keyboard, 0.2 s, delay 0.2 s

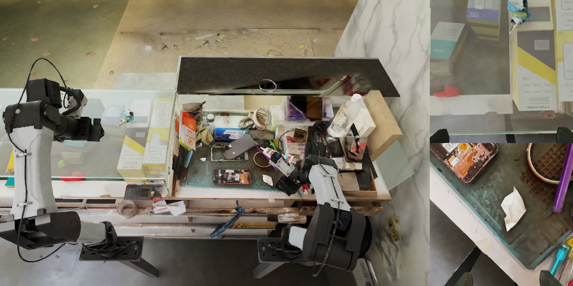R 265 847 397, -28 92 26, 70 2 71, 58. L -396 616 456, 1 88 47, 100 -1 -1, 92. Camera 938, 1 83 56, 100 -1 0

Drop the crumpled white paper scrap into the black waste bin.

R> a1 f2 w4 q1 x1
